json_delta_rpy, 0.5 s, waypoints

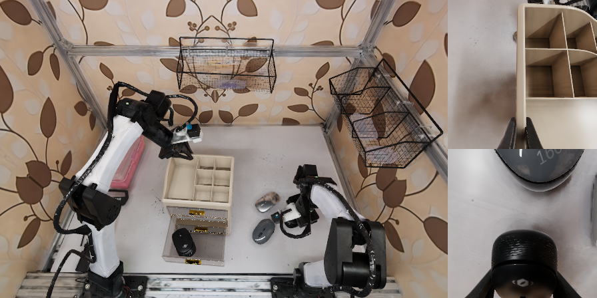R 226 -319 47, 5 1 -100, 94 33 5, 59. L 334 63 278, -5 -63 -77, -100 7 0, 9. Camera -129 -58 883, 63 1 -78, 1 -100 -1

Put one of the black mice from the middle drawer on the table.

{"right": {"position": {"x": 0.3, "y": -0.8, "z": -20.3}, "rotation": {"roll": 0.7, "pitch": 4.9, "yaw": -0.4}, "grip": 0.57}, "left": {"grip": 0.03}}
